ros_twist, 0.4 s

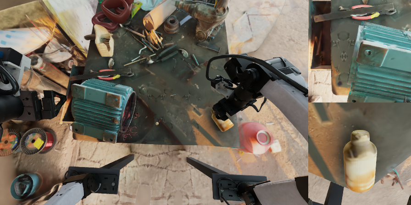R 306 -230 123, -16 -10 -98, 55 -83 0, 92. L 276 351 319, 48 -2 -88, -1 -100 2, 92. Camera 175 47 669, 27 3 -96, 4 -100 -2

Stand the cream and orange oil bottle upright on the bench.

right_twist: {linear: {x: -0.019, y: -0.015, z: -0.165}, angular: {x: -0.33, y: 0.51, z: 0.00}}
right_gripper: {position: 0.092}
left_twist: {linear: {x: 0.000, y: 0.000, z: 0.000}, angular: {x: 0.00, y: 0.00, z: 0.00}}
left_gripper: {position: 0.092}
